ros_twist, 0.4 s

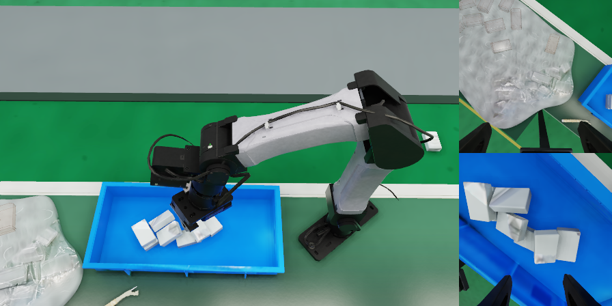R 175 -41 96, 6 21 -98, 2 -98 -21, 56. L 275 354 295, 44 0 -90, 1 -100 0, 92. Camera -88 72 800, 42 -32 -85, -60 -80 0

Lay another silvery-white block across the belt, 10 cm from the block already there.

right_twist: {linear: {x: 0.002, y: 0.000, z: 0.000}, angular: {x: 0.00, y: 0.00, z: -0.01}}
right_gripper: {position: 0.057}
left_twist: {linear: {x: 0.000, y: 0.000, z: 0.000}, angular: {x: 0.00, y: 0.00, z: 0.00}}
left_gripper: {position: 0.092}
